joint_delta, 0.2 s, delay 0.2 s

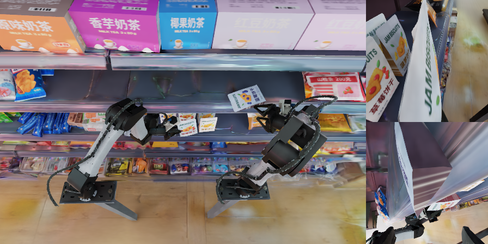R joints -46 87 46 -38 -63 5, 290 -392 351, 70 56 -45, -25 -39 -88, 70. L joints -35 158 65 66 41 20, 343 -62 111, 19 -92 -34, -98 -18 -4, 24. Camera -181 -45 1111, 49 -3 -87, -2 -100 2

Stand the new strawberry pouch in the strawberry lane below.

R479545531479414472501 L502519496513500510490
